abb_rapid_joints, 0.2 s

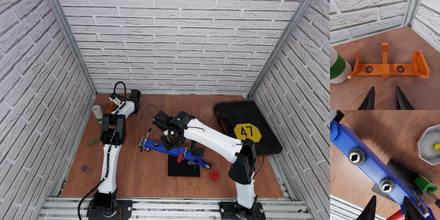R joints 55 115 111 -77 6 26, 254 27 160, 17 7 -98, 48 -88 2, 39. L joints -6 145 117 -36 -56 -60, 568 384 51, 33 80 -50, 92 -38 0, 29. Camera -115 66 891, 63 -1 -78, 1 -100 2
T_ROB_R: MoveAbsJ [55.2,114.6,111.2,-77.4,6.3,25.9], vmax, fine, tool0;
T_ROB_R: g_MoveTo 38.8;
T_ROB_L: MoveAbsJ [-6.1,145.3,117.2,-35.8,-56.4,-60.1], vmax, fine, tool0;
T_ROB_L: g_MoveTo 28.7;

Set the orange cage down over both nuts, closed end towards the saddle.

T_ROB_R: MoveAbsJ [55.6,115.0,112.5,-78.4,6.3,26.2], vmax, fine, tool0;
T_ROB_R: g_MoveTo 38.7;
T_ROB_L: g_MoveTo 28.4;
